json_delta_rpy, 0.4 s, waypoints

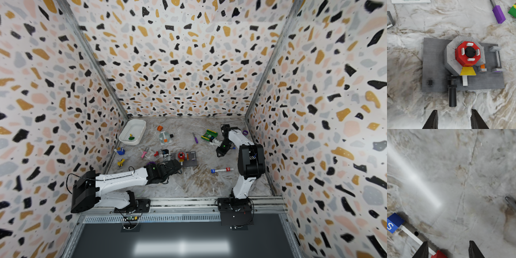R 306 -254 77, -7 17 -98, 75 -64 -16, 42. L 209 73 120, 66 -15 -74, 7 -96 26, 35. Camera -138 -48 898, 64 -2 -77, -1 -100 1

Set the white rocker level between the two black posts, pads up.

{"right": {"position": {"x": -40.5, "y": -37.8, "z": -0.9}, "rotation": {"roll": 9.7, "pitch": -6.7, "yaw": 16.3}}, "left": {"position": {"x": -38.2, "y": -5.2, "z": -39.4}, "rotation": {"roll": -12.3, "pitch": -5.0, "yaw": 3.9}, "grip": 0.37}}
